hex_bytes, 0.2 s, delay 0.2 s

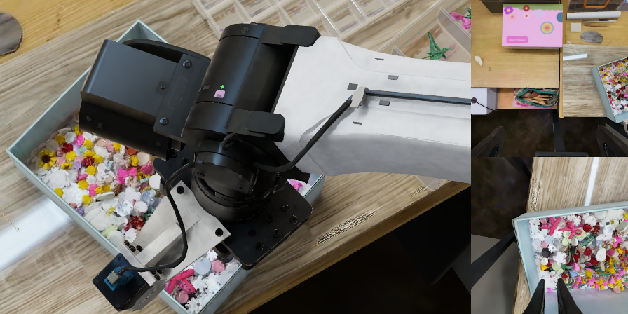R -13 760 195, -9 99 -7, -67 -1 74, 14. L -284 531 86, -24 89 39, 86 1 51, 95. Camera 844, 0 95 31, 100 0 0

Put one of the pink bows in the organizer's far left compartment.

80E80A88E8017FB7F3D9A800800800800800800000
